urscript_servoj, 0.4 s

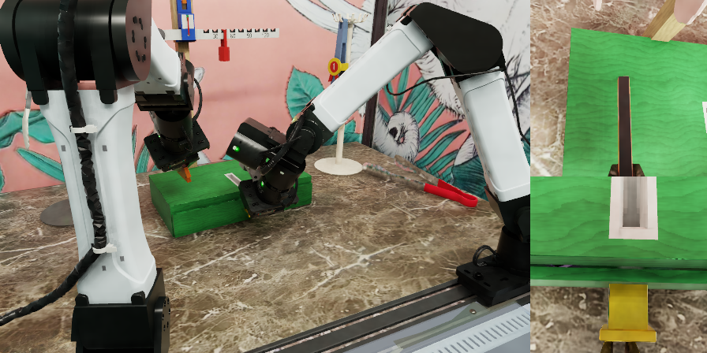R joints 55 116 71 -17 28 44, 324 24 40, 61 6 -79, 8 -100 -1, 7. L joints -23 92 62 -18 -7 -29, 407 154 135, 64 -14 -75, 7 -97 24, 8. Camera -320 291 410, 84 -37 -38, -40 -91 0
servoj([0.9606, 2.0322, 1.2430, -0.3021, 0.4940, 0.7645]) # right
rq_move(235) # right
servoj([-0.4009, 1.6101, 1.0881, -0.3227, -0.1279, -0.5037]) # left
rq_move(234) # left

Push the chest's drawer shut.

servoj([0.9598, 2.0370, 1.2560, -0.3198, 0.4924, 0.7595]) # right
rq_move(237) # right
rq_move(255) # left
